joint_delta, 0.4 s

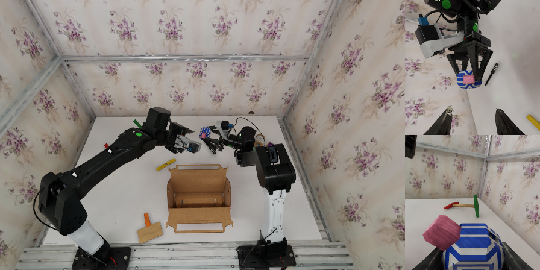R joints 8 121 61 68 -64 1, 452 -89 191, 31 95 5, 94 -31 11, 60. L joints -35 97 87 -28 16 83, 371 -17 263, 47 -67 -58, -58 26 -77, 51. Camera -141 -57 885, 65 -1 -76, -1 -100 1

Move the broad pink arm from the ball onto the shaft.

R503496497495499506459 L502515510502496501501
